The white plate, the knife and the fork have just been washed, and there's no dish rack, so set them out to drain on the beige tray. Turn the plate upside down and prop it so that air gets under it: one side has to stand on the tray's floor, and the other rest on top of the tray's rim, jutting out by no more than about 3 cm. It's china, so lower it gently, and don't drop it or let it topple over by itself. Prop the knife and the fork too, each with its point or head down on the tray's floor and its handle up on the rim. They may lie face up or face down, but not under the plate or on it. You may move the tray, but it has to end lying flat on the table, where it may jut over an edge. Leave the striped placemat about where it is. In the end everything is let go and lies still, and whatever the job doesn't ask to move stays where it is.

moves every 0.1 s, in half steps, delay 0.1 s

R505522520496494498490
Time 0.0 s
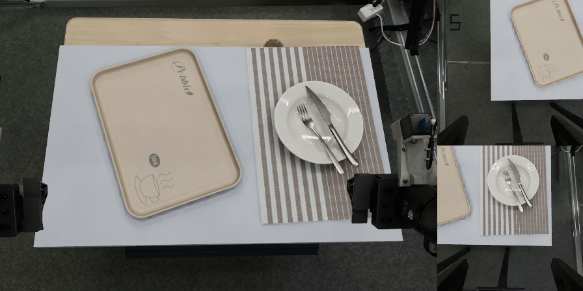C570 R566638285498588548600500504092 L431638281500588548600499502092

R508544540494490498490
R511564555490484497495
R511570557488482499490
R511566555490480499490
R511562555492480498495
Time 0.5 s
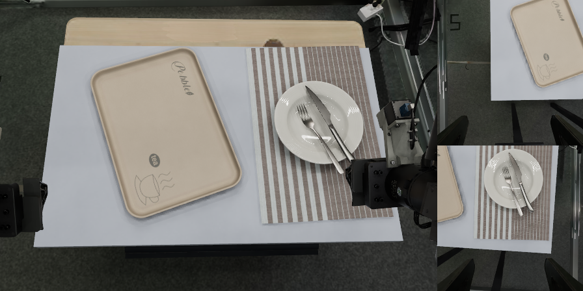C570 R568649295497591541599499511074 L431638281500588548600499502092

R509564556492480498490
R509566556492478500490
R509566556492480500495
R509566556490480501490
R507564558492478500490
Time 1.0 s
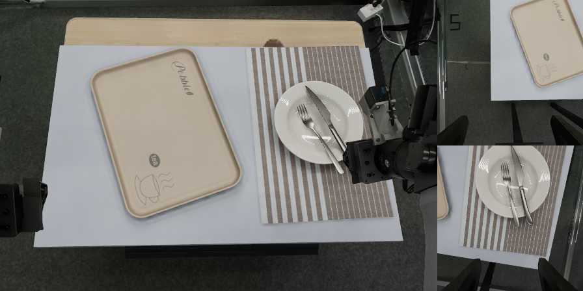C570 R571664306494594533597498522059 L431638281500588548600499502092

R510558562494478500495
R512548569498478500489
R512540573502480500490
R512536569502482500495
R509520554504486500500
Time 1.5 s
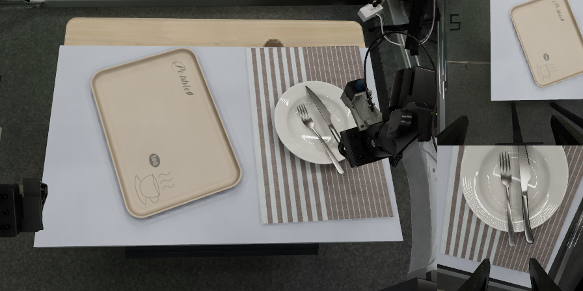C570 R573679316492597522594500533044 L431638281500588548600499502092

R509514548504486500490
R509510548506488500490
R509512546506488502495
R506514538504490502500
R506508536504492502500
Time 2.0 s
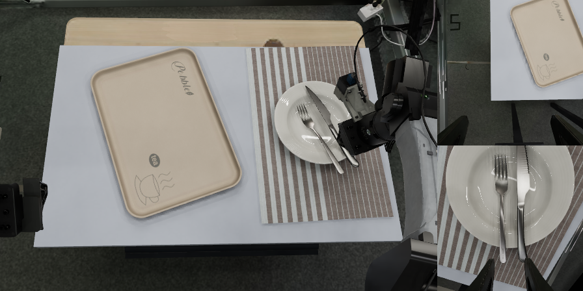C570 R574685321491598519592501540035 L431638281500588548600499502092

R506500534506494502500
R504500532506494502500
R504500528504494502500
R504502528504494502500
R503504524504494502500
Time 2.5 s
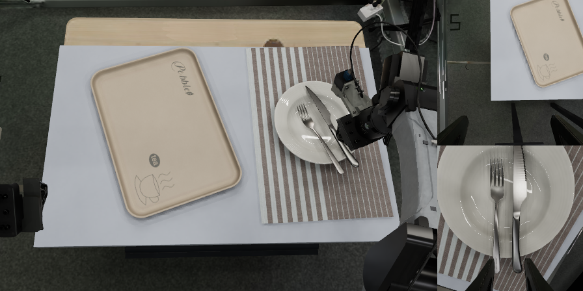C570 R575688325491598519591500542035 L431638281500588548600499502092

R501500518
R501494516
R501490516
R501490516
R501490516
R501490516
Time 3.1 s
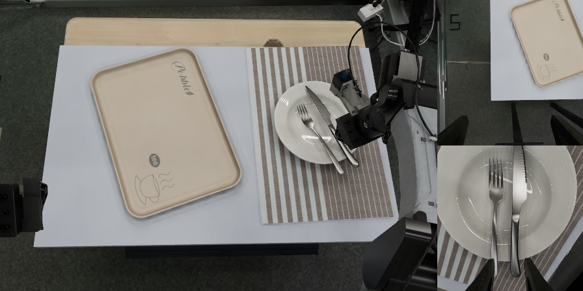C570 R575688326491598519590500544035 L431638281500588548600499502092

R501494512
R500498506
hold
hold
hold
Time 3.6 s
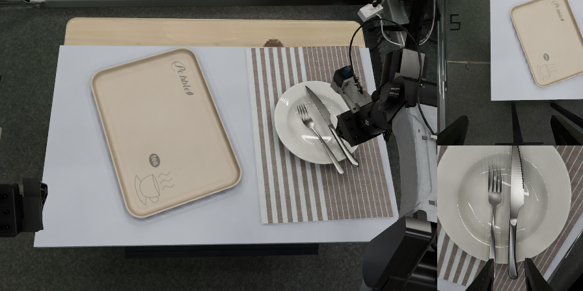C570 R575688327490597520590500544035 L431638281500588548600499502092

hold
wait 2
R500524498500502500500
R500542498
R497560488496504500500
R495562476490504501500
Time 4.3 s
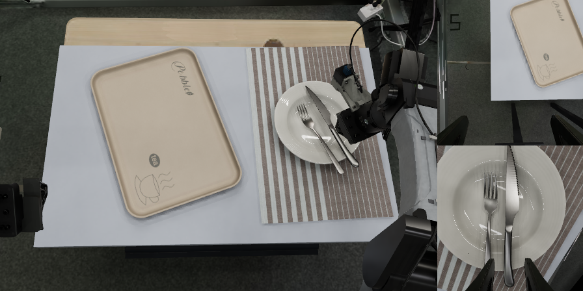C570 R576691329490597523590498544035 L431638281500588548600499502092

R497550478492504500500
R497542484492506500500
R497538486492504500500
R497538488492504500500
R497542488492504500500
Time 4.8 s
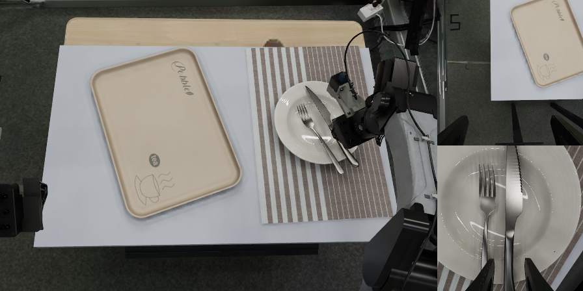C570 R576696329490597523590499544034 L431638281500588548600499502092

R495542488492504500500
R495540486492504500500
R495536486492504500500
R495530484492504500500
R495528482492504500500
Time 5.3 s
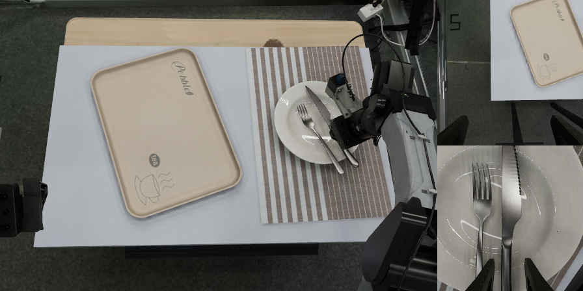C570 R576699330490597523590499543034 L431638281500588548600499502092

R495524482492502500500
R495524482492502500500
R495522482492502500500
R495522482492502500500
R495518486494502500500
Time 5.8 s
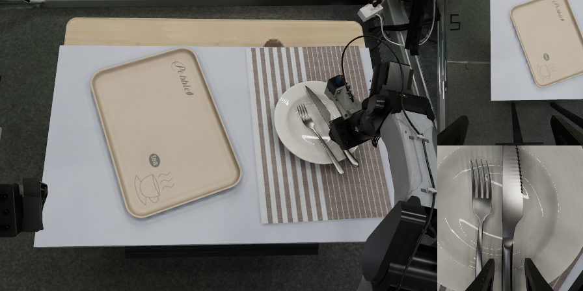C570 R576701329490597521590500543034 L431638281500588548600499502092

R498510492
R500504498
hold
hold
R502502500500500498466
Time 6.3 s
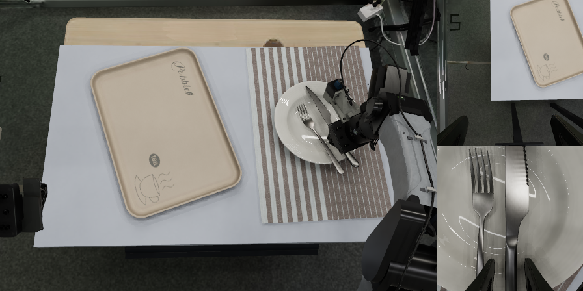C570 R576702328489597520591501542034 L431638281500588548600499502092

R502502500500500498466
R502502498500500498488
R502502498500500498488
R500502498500500500488
R504478506
R507456514
R507438516
R507426520506500498490
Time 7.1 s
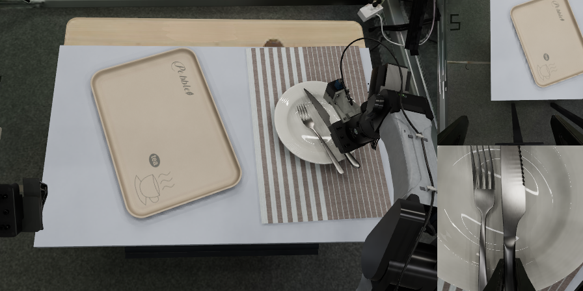C570 R576700327489598516591503542013 L431638281500588548600499502092

R477430513510500497490
R448438505508500498490
R426448494508502498490
R409448485508502500490
R413448481510506499490
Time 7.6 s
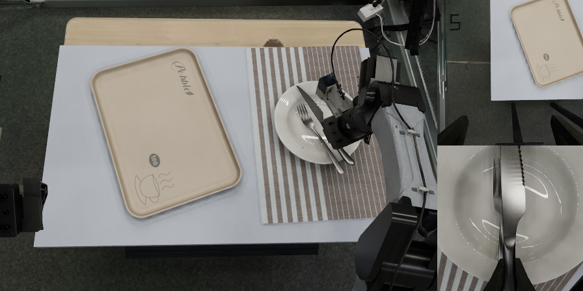C570 R566697326490599514590503543013 L431638281500588548600499502092

R417450485510508499490
R419452485510508499490
R419456485510508499490
R419456485510508499490
R417456483510508499490
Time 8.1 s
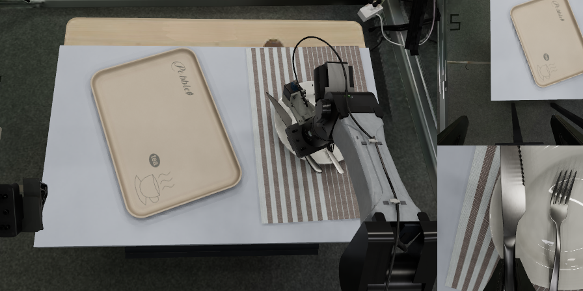C570 R549696321492599513591502541013 L431638281500588548600499502092

R419456485510510499490
R419456485510510499490
R419456485510510501490
R421456484510510501490
R419458485510510501490
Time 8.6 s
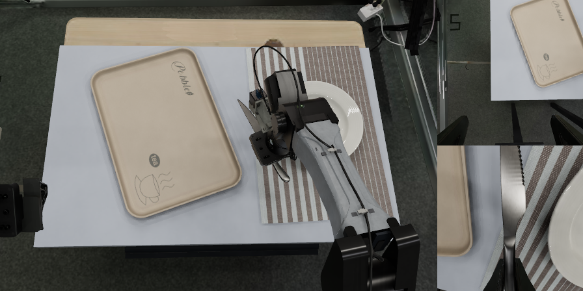C570 R531696316494599512592501540013 L431638281500588548600499502092

R419462485508510502490
R421464486508508502490
R425480488508508502490
R429498492508508502490
R436510494508508502490
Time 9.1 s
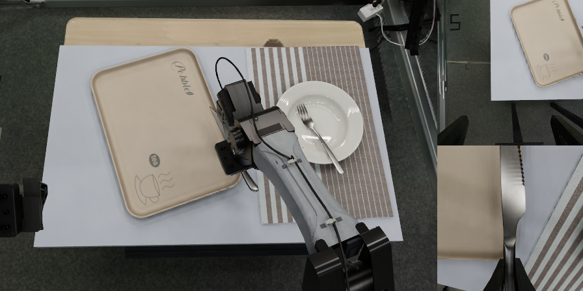C570 R515696312495599514592500538013 L431638281500588548600499502092

R452528493504508500490
R467538492500508498490
R478536495500506498490
R484524497
R488516501
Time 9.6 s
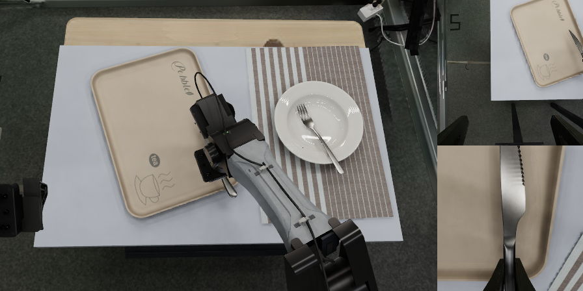C570 R508704310495599515594499535013 L431638281500588548600499502092

R492512504
R494512504
R496512502
R496510502
R496510504
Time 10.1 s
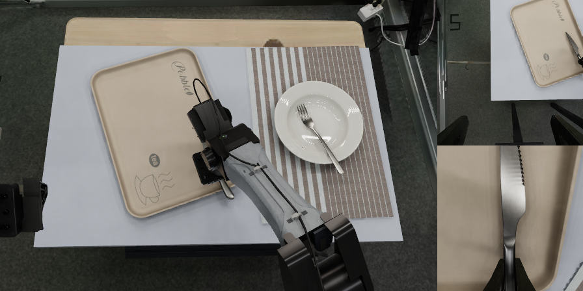C570 R507708310495599515594499535013 L431638281500588548600499502092

R496508504
R496504502
hold
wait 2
R498502500500500500519
R498502500500500500519
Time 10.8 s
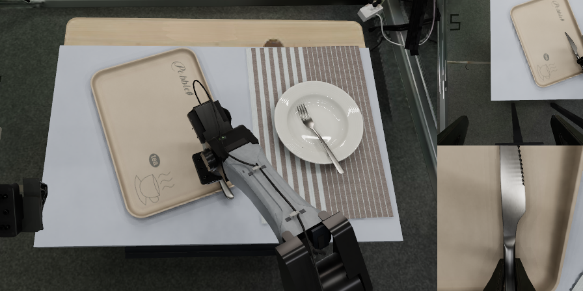C570 R507709311495599516594499534016 L431638281500588548600499502092

R498502500500500500515
hold
R498494502
R500494502
R496474506
R495454510
R499426510
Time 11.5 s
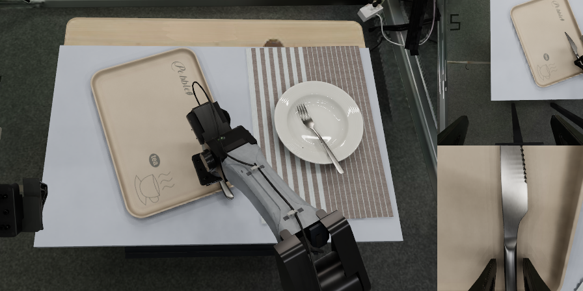C570 R507709309497599513594498535031 L431638281500588548600499502092

R499404518506500504500
R529394524510500505500
R556384535514498507500
R579398544517496509500
R585414547519494511500
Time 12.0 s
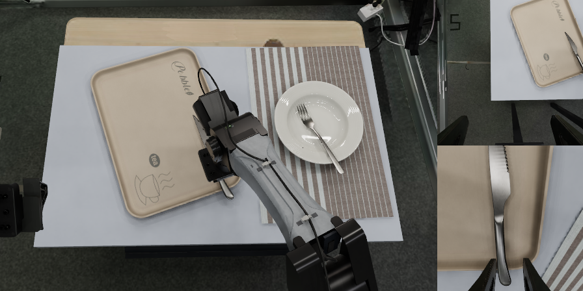C570 R515698311498599512594498533031 L431638281500588548600499502092

R578434538515492509500
R574450530513490509500
R574460526511488509500
R575464524511488509500
R577468522508488508500
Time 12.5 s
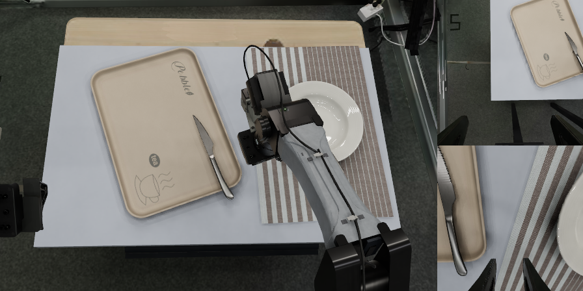C570 R533693318497599516594497533031 L431638281500588548600499502092

R577470522508488508500
R575470524510488507500
R578470526511488509500
R576470528513488509500
R570470532513488509500
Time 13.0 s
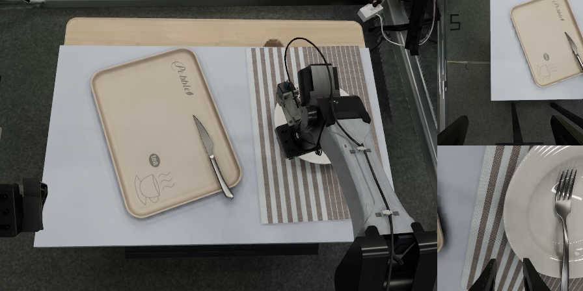C570 R551693321495599517594499534031 L431638281500588548600499502092

R546470529512488507500
R536472530510488507500
R532480526508488508500
R531484524508490508500
R531484520506492508500
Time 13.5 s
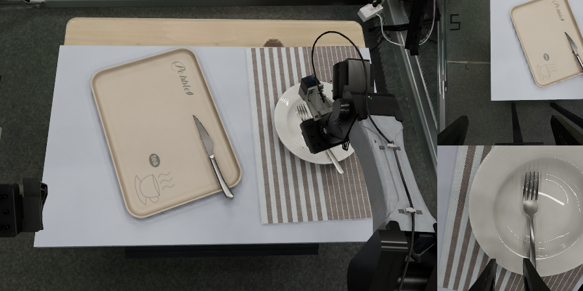C570 R561692324494598520593498537031 L431638281500588548600499502092

R523482521506494508500
R519482519506494506500
R517482515506494506500
R517482515506494506500
R517482515506496508500
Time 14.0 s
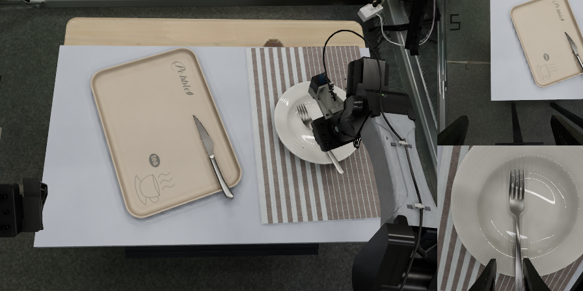C570 R565693326493598521592498538031 L431638281500588548600499502092

R517482515506496508500
R511482515504496508500
R505480514504496506500
R501480512504496506500
R499480510506496506500
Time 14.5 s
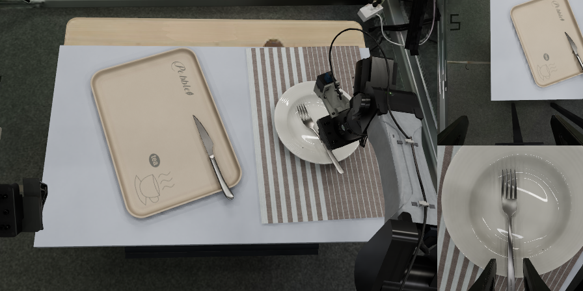C570 R567693326493598521592499539031 L431638281500588548600499502092

R499480510506496506500
R499482510504496506500
R501482510504498506500
R500488508
hold
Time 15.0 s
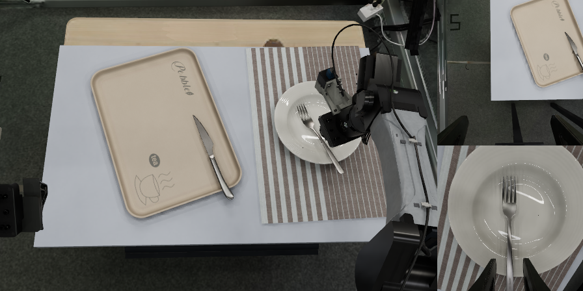C570 R567690328490597523592500540031 L431638281500588548600499502092

hold
hold
hold
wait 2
R500524496
R498544494
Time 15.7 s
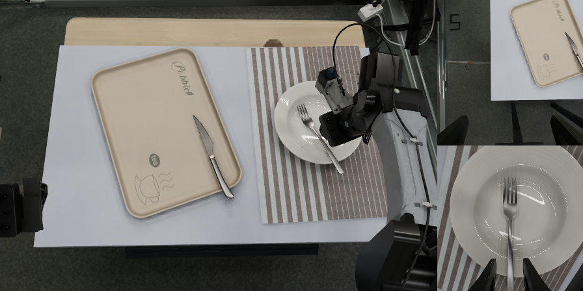C570 R567690328490597523592500540031 L431638281500588548600499502092

R497560488
R495562478
R495554480
R495540482
R495536486
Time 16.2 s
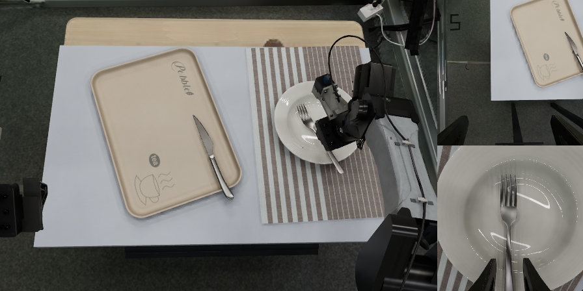C570 R567698328490596524592500540031 L431638281500588548600499502092

R496536492
R496538492
R493540490
R493540490
R494538492
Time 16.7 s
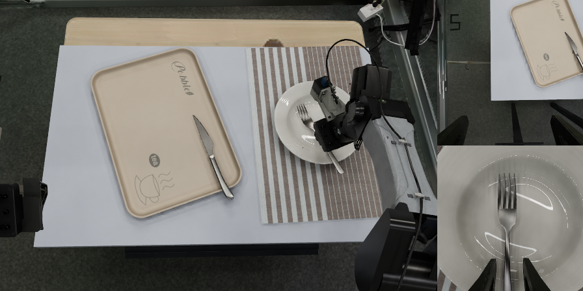C570 R567701330490596525592499540031 L431638281500588548600499502092

R493532490
R495528486
R495522486
R495520486
R493520486
R493520486
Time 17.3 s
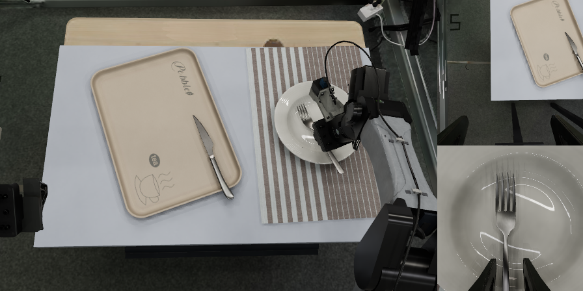C570 R567703330490597524592500540031 L431638281500588548600499502092

R495514488
R498508494
hold
hold
hold
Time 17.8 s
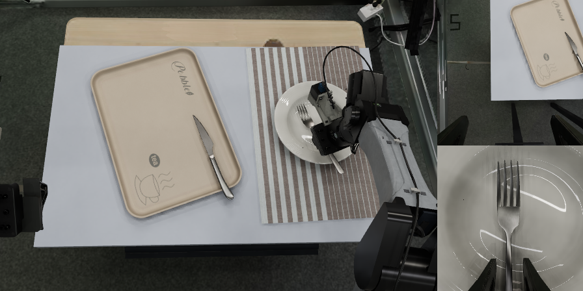C570 R567705328489597522592501539031 L431638281500588548600499502092

R498500500500500498469
R500498500502500498469
R500498500502500498491
R502498498500500498494
R502498498500500498494
